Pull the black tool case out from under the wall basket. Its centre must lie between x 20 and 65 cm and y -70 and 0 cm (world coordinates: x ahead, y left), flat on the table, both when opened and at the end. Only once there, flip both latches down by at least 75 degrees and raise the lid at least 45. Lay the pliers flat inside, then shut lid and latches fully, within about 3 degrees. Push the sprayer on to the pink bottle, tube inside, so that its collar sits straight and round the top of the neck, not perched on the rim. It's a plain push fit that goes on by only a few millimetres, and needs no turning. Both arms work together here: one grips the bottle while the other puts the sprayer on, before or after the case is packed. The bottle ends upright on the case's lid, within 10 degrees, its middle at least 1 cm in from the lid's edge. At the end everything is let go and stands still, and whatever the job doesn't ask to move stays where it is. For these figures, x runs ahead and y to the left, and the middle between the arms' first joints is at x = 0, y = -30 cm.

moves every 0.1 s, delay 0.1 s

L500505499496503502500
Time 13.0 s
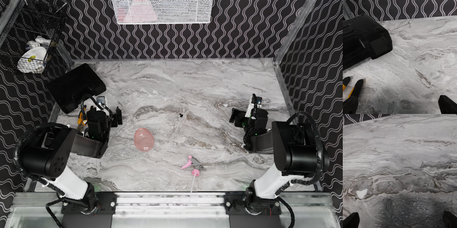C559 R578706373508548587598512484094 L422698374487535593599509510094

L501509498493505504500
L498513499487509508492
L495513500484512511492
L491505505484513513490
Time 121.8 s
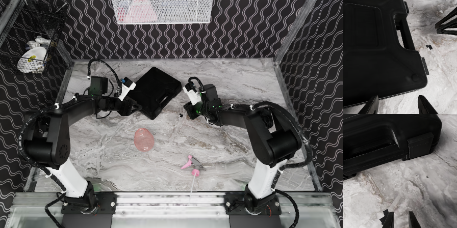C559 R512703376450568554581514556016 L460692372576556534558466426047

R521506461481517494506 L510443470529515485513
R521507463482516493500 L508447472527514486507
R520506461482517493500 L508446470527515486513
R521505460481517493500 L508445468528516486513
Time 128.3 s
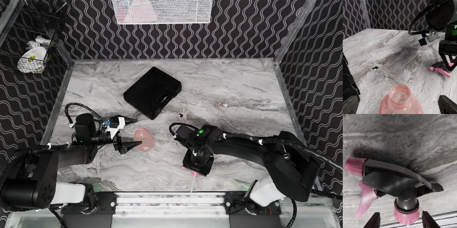C559 R518711304492598484591500459047 L466684337597512523524499403093

R504511498 L506519504504499499500
R502504500 L504518505503499500500
R502503499 L503516504502499500500
R504503498 L503517502501500500500
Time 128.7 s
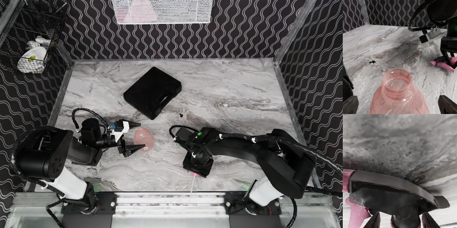C559 R518713304492598484591501459047 L467692338596512524524498403093

R505503498 L503521500498500500500
R504502498 L503515500
R503501499 L502506500
L502499501
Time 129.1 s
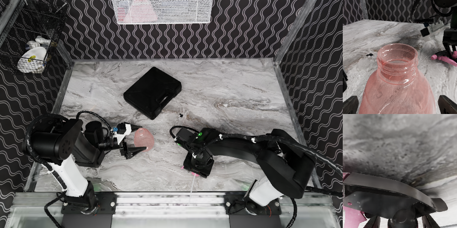C559 R518714303493598484591500459047 L467697337596513523524495403093

hold
R501500499500500500472 L501501500500500500473
R500500500500500500472 L501502500499500500473
R500499500500500500484 L501502500499500500486
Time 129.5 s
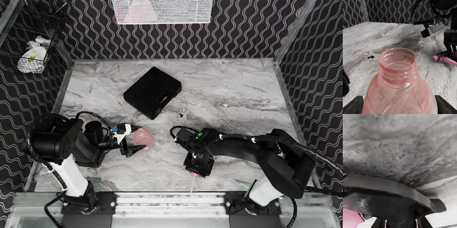C559 R519714303493598483591499459031 L468696338596512524524498403078

R500499500500500500489 L501502499499500500489
R500499500500500500490 L501502499499500500489
R500499500500500500490 L500502500499500500489
L500502500
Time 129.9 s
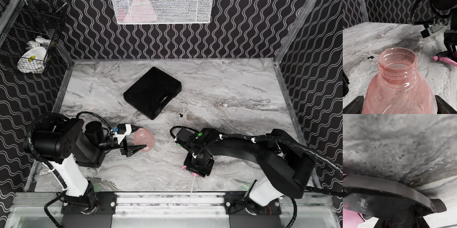C559 R519714303493598483591499459030 L468696338596512523524498403078

hold
R505492497500500497490 L499501497494500501490
R510485494499501495490 L499501494489500502490
R510473495500501495490 L499489494489500502490
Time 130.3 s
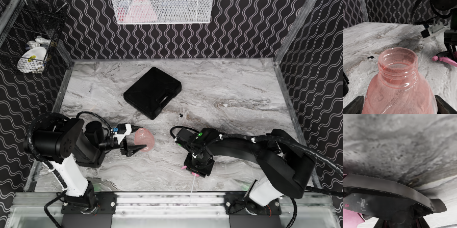C559 R520714303495598483591498459030 L468696338596513523524496403078

R505462499503501496490 L499477496492500501490
R500456501504500498490 L500467498496500501490
R501456499504500497490 L500464501
R498452499505500498490 L501454503502500500490
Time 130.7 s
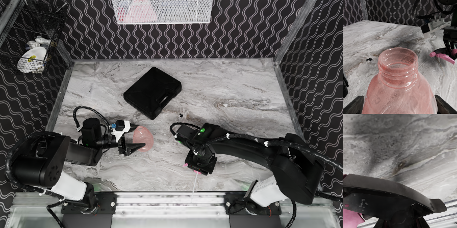C559 R520702304496599487591498458030 L468687337596514523525493403078

R495447501506499500490 L501444504505501499490
R496460500505500501490 L501458503504501499490
R500476499 L500476501
R505492496 L500495498
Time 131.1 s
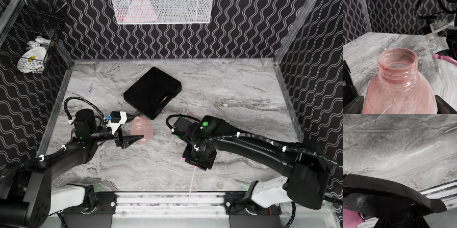C559 R518690305495600492591502458030 L468674338596512524525499403078

R503497496 L500498498
R500497498 L500495499
R499497499 L500493500
R499497499 L500492500
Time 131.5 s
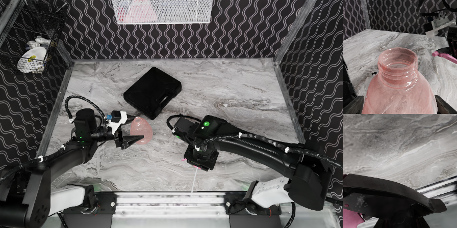C559 R519690304497600491591499458030 L468675338596514524525495403078

R498497500 L500492500503501499490
R498497501 L500492500503501499490
R498497501 L500494500
R499498501 L500495500
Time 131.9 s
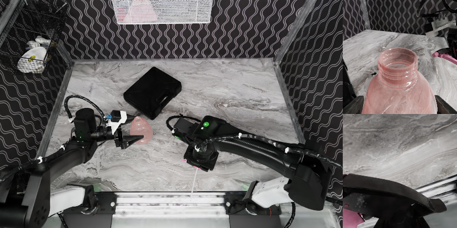C559 R519689304497600492591499458030 L468674338596513523524496403078

L500497500
hold
hold
hold
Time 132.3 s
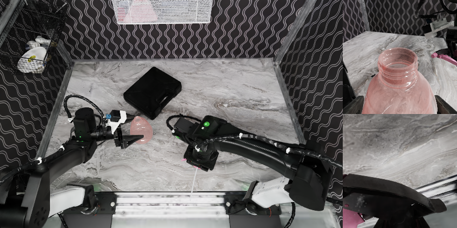C559 R519689304496600492591500458030 L468673337597513523523496403078

hold
R499497503502497500490 L500500509501502501490
R498494506504495501490 L500500518501504501490
R496488511507491503490 L499500532500505501490
R494485514509488504490 L496504538498504501490
R494484514509487505490 L496506536497503501490
